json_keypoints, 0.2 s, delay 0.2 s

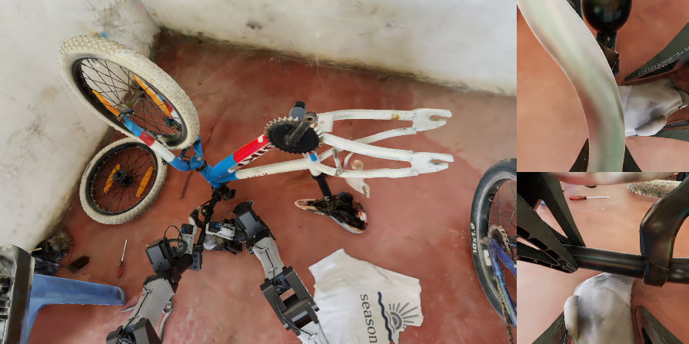R 416 273 16, -12 92 -36, 99 11 -6, 61. L 377 322 47, 61 -5 -79, -11 -99 -2, 22. Camera 143 -203 1128, 41 28 -87, 12 -96 -25
{"right": {"points": [430.9, 162.4, 59.7, 376.0, 268.8, 18.6, 455.9, 277.8, 14.0]}, "left": {"points": [303.2, 328.2, 141.3, 374.5, 300.7, 46.4, 379.1, 342.9, 47.1]}}

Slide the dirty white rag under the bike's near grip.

{"right": {"points": [424.0, 190.4, 59.3, 358.2, 296.8, 18.1, 466.3, 306.9, 14.9]}, "left": {"points": [311.1, 326.1, 192.2, 391.4, 308.5, 104.2, 393.7, 328.4, 104.5]}}
